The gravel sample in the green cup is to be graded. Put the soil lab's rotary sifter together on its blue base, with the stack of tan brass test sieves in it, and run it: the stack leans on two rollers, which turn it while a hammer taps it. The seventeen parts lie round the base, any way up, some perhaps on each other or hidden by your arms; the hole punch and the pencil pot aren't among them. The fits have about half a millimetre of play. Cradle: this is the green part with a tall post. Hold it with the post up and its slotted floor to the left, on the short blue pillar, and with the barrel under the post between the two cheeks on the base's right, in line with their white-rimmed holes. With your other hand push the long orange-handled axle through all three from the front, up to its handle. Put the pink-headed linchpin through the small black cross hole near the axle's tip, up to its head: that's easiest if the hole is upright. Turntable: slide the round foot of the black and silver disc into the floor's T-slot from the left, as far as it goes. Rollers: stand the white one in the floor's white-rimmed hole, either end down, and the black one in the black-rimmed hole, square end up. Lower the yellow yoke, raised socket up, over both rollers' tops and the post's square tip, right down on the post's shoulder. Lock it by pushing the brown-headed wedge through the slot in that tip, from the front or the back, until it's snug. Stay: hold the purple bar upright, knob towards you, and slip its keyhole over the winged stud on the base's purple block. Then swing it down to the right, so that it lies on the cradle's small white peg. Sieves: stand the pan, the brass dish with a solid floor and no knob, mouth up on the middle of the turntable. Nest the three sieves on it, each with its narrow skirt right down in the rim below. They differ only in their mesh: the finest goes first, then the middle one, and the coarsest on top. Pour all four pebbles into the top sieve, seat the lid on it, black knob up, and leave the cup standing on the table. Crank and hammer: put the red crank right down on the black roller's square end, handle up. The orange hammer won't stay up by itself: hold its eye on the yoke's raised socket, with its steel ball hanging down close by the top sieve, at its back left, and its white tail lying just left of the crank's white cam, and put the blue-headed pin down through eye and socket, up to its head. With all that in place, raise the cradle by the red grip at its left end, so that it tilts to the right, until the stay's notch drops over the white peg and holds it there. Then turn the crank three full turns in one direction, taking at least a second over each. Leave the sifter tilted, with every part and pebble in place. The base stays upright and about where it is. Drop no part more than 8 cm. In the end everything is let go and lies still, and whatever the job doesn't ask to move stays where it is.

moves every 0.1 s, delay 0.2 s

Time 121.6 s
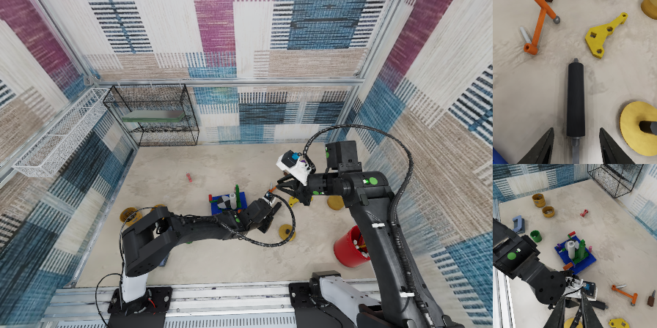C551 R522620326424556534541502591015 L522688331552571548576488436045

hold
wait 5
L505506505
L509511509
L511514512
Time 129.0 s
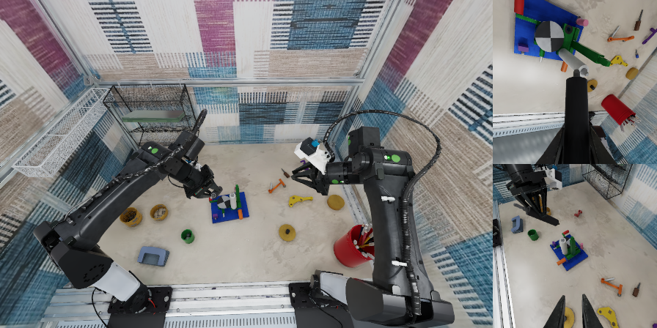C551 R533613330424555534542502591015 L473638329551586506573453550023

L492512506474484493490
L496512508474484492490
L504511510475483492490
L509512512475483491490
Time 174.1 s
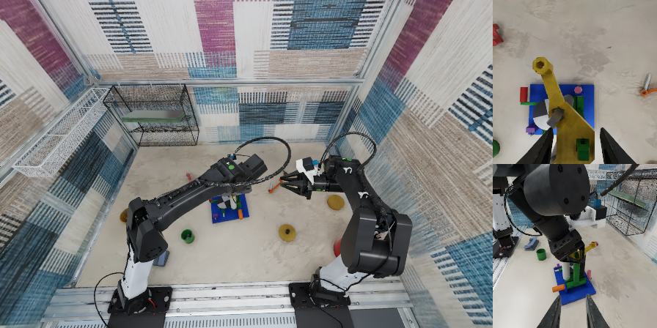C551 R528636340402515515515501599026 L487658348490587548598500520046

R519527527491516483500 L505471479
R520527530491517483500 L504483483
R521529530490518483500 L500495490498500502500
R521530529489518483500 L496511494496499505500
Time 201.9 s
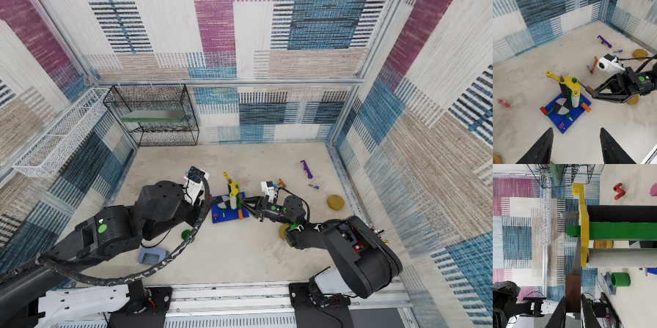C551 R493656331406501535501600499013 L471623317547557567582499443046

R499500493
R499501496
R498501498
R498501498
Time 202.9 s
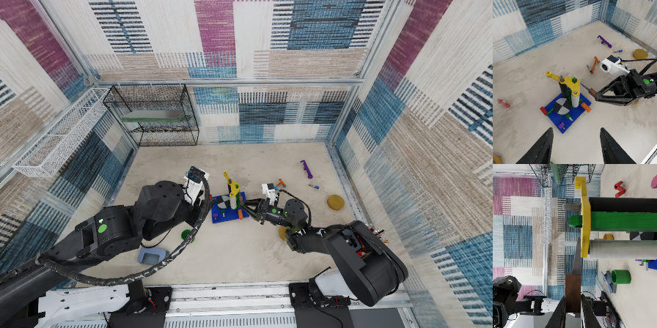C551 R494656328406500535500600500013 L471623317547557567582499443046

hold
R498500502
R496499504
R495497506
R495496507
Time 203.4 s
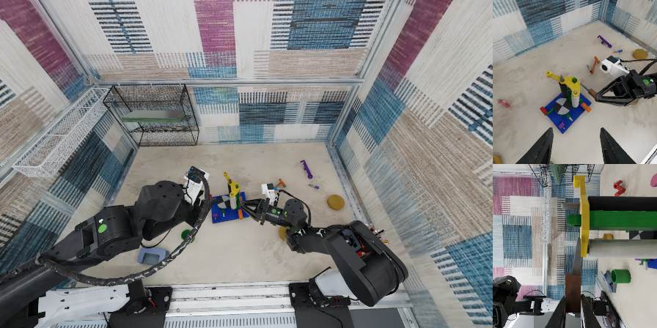C551 R493656328406501535501600499013 L471623317547557567582499443046

R496497507
R497498506
R497499505
R497498505
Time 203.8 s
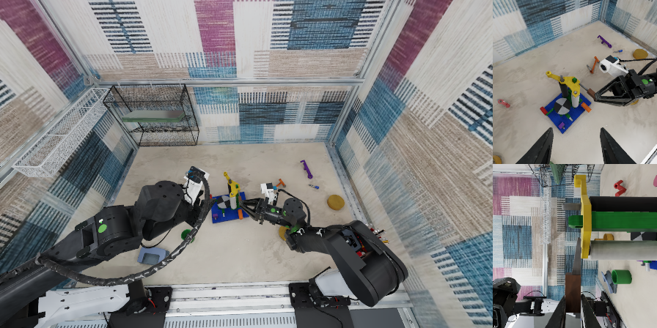C551 R493655329406501535501600499013 L471623317547557567582499443046

R497498505
R498499504
R499501503
R500502501
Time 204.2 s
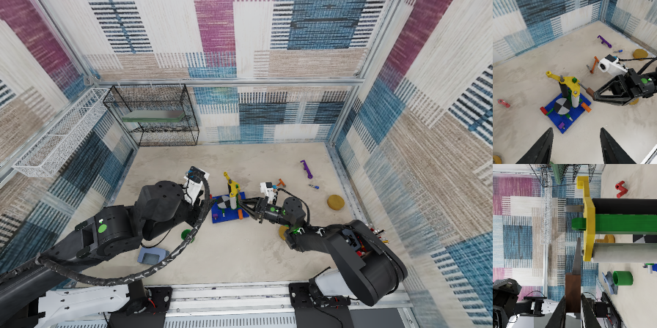C551 R492655329406500535500600500013 L471623317547557567582499443046

hold
hold
hold
hold
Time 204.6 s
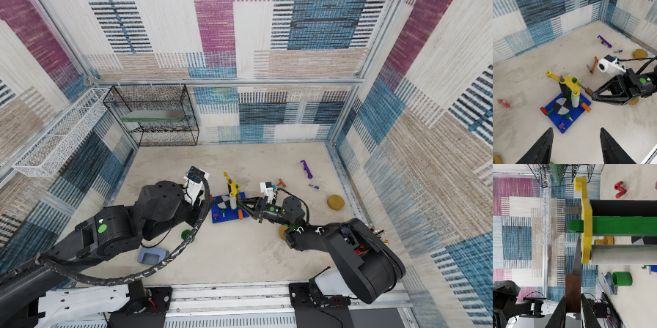C551 R492655330406501535501600499013 L471623317547557567582499443046

R499499502
R498499504
R498499504
hold
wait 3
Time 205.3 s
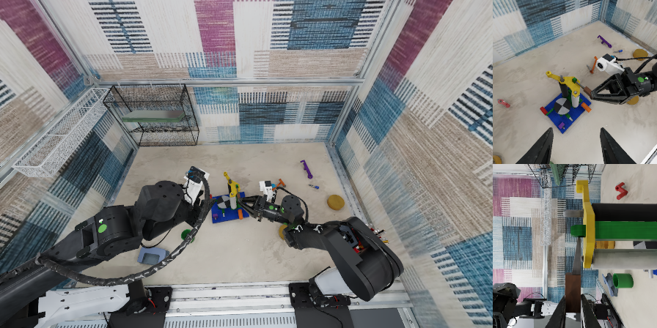C551 R491655331406501535501600499013 L471623317547557567582499443046

R500502502
R500503505
R500502504
R500499503
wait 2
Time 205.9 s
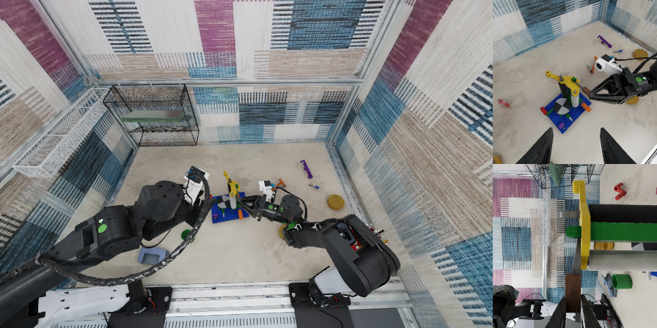C551 R491656332406501535501600499013 L471623317547557567582499443046

hold
hold
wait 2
R500499502
R500499502
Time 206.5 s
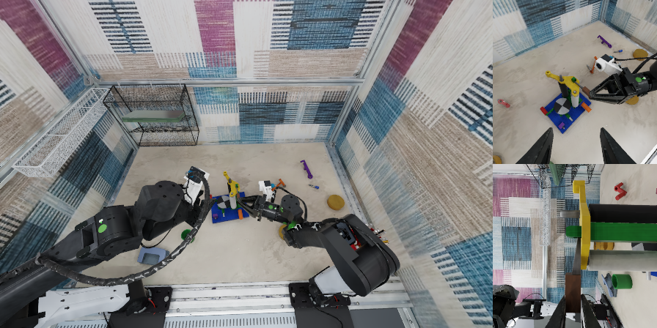C551 R491656332406501534501600499013 L471623317547557567582499443046

hold
R500499502
R500499502
R500499502
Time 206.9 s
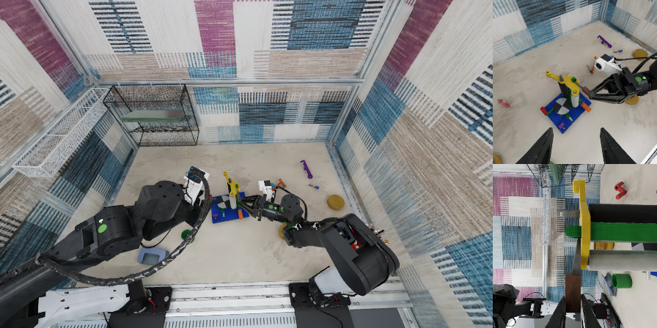C551 R491656332406501534501600499013 L471623317547557567582499443046

R500499502
R500499502
R501499502
R501499502
R500499502
hold
R500499502
R501499502
R501499502
R501499502
R501499502
R500499502
R500498502
R500498501
R500499501
R501499501
R501499501
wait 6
R501499501
hold
R501499502
R501499502
R501498502
R501499502
R501499502
R501499502
R501498502
R501499502
R501499502
R501499501
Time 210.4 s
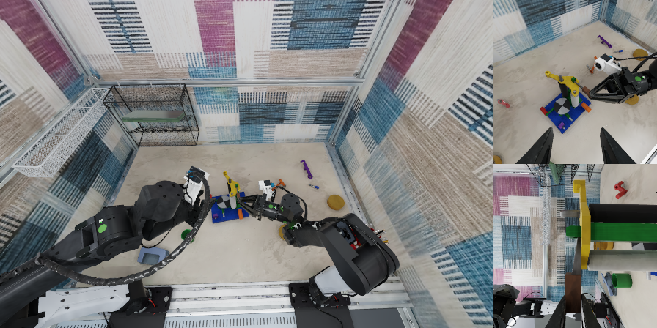C551 R491656332406501533501600499013 L471623317547557567582499443046

R501499502
R501499502
R501499501
hold
R501501496
R501501496
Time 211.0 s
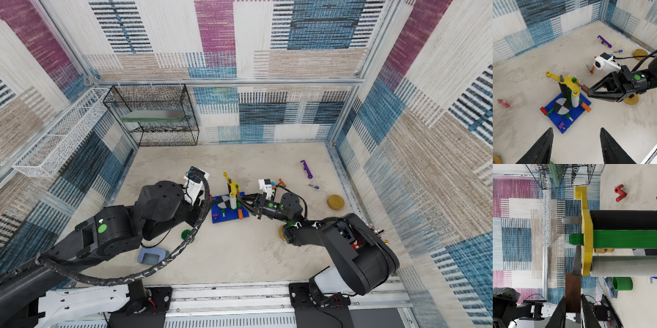C551 R491655333406501534501600499013 L471623317547557567582499443046

R500501499501498500490
R499502501501497500490
R498502505501496500490
R497503507501496500490
R498502504501496500490
R498502503501497500490
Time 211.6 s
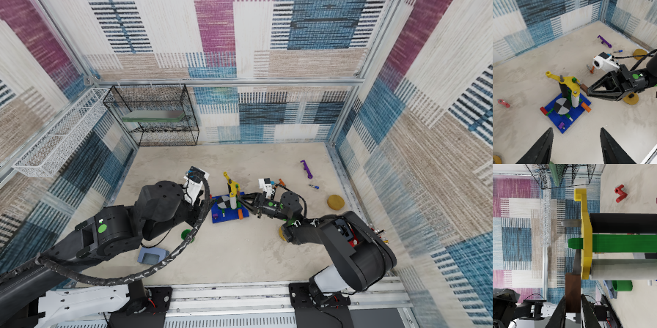C551 R491656335406501534501600499013 L471623317547557567582499443046

R498502503501497500490
R498502503500497500490
R498501504500497500490
R498501504
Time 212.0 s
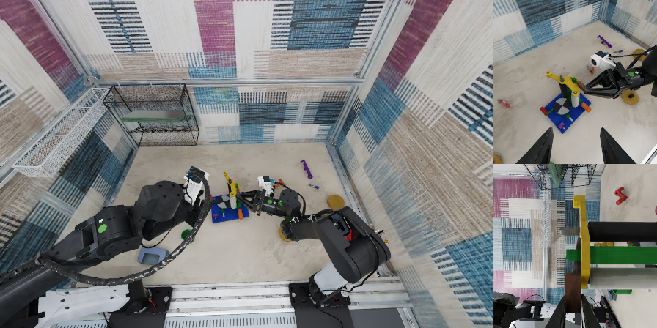C551 R491656337406501533501600500013 L471623317547557567582499443046

R497501504
R498501502
R498502502
R498502502
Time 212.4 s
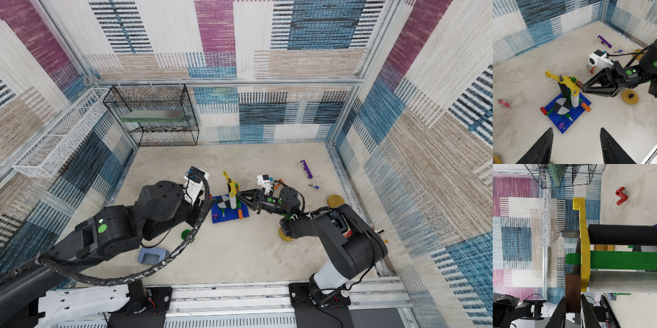C551 R490656338405500532500600500013 L471623317547557567582499443046

R498502502
R498502502
R498501502
R499501502
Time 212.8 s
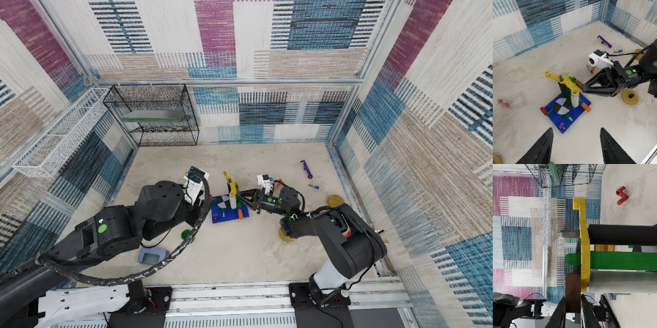C551 R490656338405500531500600500013 L471623317547557567582499443046

R498501501
R498501501
R499501501
R499501501
R499501501
R499501501
R499501501500500499514
R499501501500500499513
R499501501500500499511
R500506496
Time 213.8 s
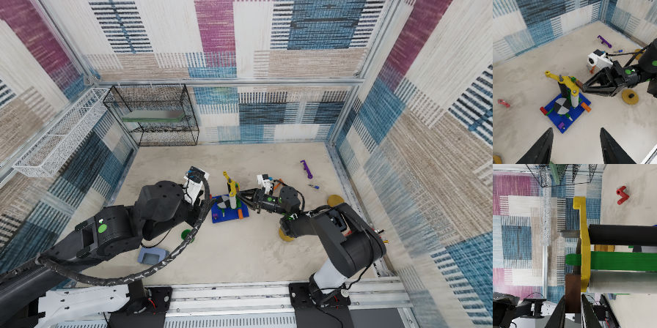C551 R490655339405500531500600501019 L471623317547557567582499443046

R501506495
R501506495
R501506496
R501506495
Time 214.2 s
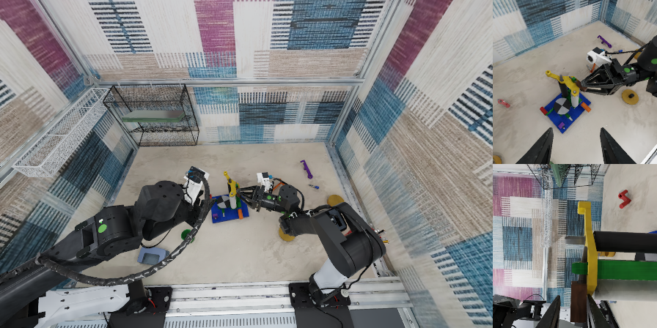C551 R490655340405500532500600502025 L471623317547557567582499443046

R501505496
R500503497
R500500498
hold
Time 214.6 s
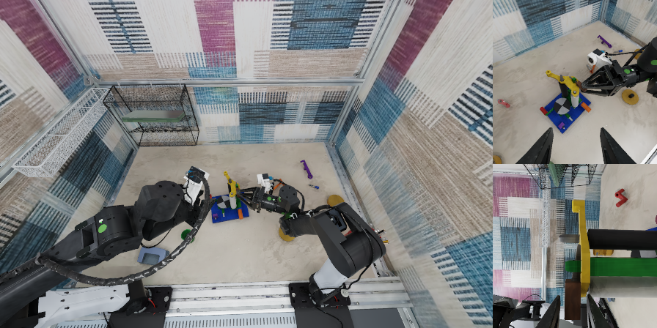C551 R490656339405501532501600500025 L471623317547557567582499443046

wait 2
R512504492499498499500
R525509485498497497500
R525507485499497498500
R529507492500497494511
